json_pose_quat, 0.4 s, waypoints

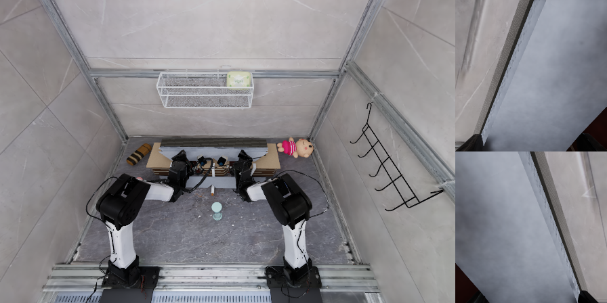R 494 -121 117, 97 0 -22, 21 -38 90, 71. L 497 147 117, 97 -1 -22, -21 -39 -90, 72. Camera -125 -53 888, 65 -1 -76, 0 -100 0
{"right": {"position": [0.494, -0.121, 0.117], "rotation": [0.344, 0.650, 0.435, 0.519], "gripper": 0.071}, "left": {"position": [0.497, 0.147, 0.117], "rotation": [0.340, -0.650, 0.436, -0.522], "gripper": 0.072}}

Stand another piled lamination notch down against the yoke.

{"right": {"position": [0.500, -0.122, 0.122], "rotation": [0.346, 0.651, 0.416, 0.533], "gripper": 0.068}, "left": {"position": [0.504, 0.147, 0.121], "rotation": [0.341, -0.648, 0.424, -0.533], "gripper": 0.068}}
